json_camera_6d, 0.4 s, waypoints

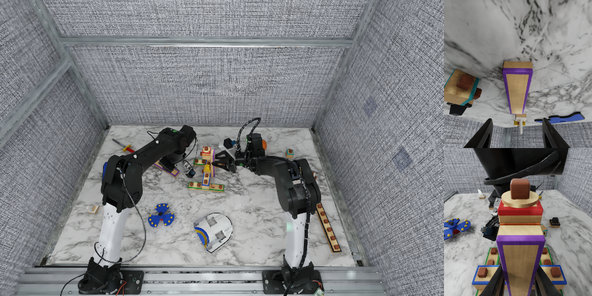R -29 51 925, -98 5 22, 10 -76 64, 31. L -234 74 984, -38 39 84, -52 66 -54, 53. Camera 869, 1 -64 -77
{"right": {"position": [-0.029, 0.051, 0.925], "rotation": [-0.198, -0.649, -0.734, 0.100, -0.758, 0.644], "gripper": 0.031}, "left": {"position": [-0.234, 0.074, 0.984], "rotation": [0.768, 0.639, 0.044, -0.519, 0.661, -0.543], "gripper": 0.053}}

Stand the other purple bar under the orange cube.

{"right": {"position": [-0.028, 0.051, 0.925], "rotation": [-0.201, -0.649, -0.734, 0.105, -0.759, 0.642], "gripper": 0.000}, "left": {"position": [-0.231, 0.075, 0.985], "rotation": [0.780, 0.626, 0.026, -0.515, 0.665, -0.541], "gripper": 0.053}}
